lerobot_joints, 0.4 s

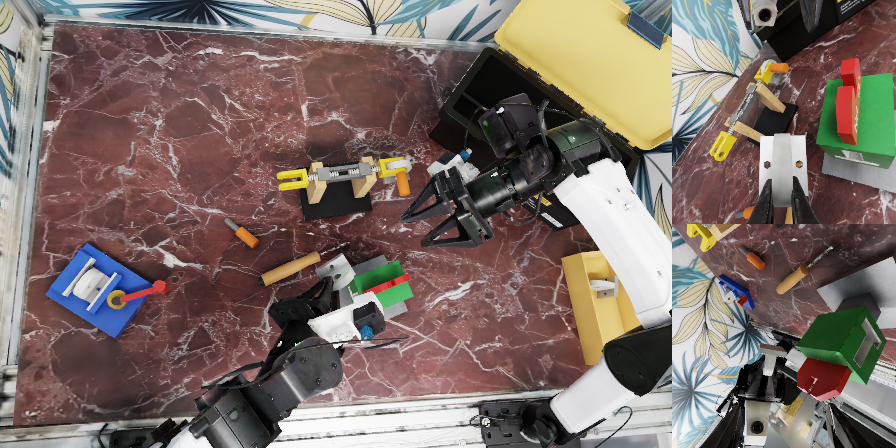R joints 20 114 105 -83 -53 38, 305 -48 208, -31 75 -59, -46 -66 -60, 59. L joints -55 53 28 -4 -20 23, 227 82 170, 74 -48 -47, -67 -56 -49, 12. Camera 153 197 857, 23 -18 -96, -4 -98 17
{"right_j1.pos": 20.4, "right_j2.pos": 113.7, "right_j3.pos": 105.3, "right_j4.pos": -83.0, "right_j5.pos": -53.5, "right_j6.pos": 38.5, "right_grip.pos": 63, "left_j1.pos": -54.9, "left_j2.pos": 53.1, "left_j3.pos": 28.5, "left_j4.pos": -4.5, "left_j5.pos": -20.0, "left_j6.pos": 22.9, "left_grip.pos": 13}

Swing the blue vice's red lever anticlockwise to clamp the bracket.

{"right_j1.pos": 14.7, "right_j2.pos": 109.1, "right_j3.pos": 92.0, "right_j4.pos": -83.2, "right_j5.pos": -55.2, "right_j6.pos": -13.5, "right_grip.pos": 64, "left_j1.pos": -31.0, "left_j2.pos": 38.3, "left_j3.pos": 26.7, "left_j4.pos": -34.5, "left_j5.pos": 18.4, "left_j6.pos": 31.2, "left_grip.pos": 0}
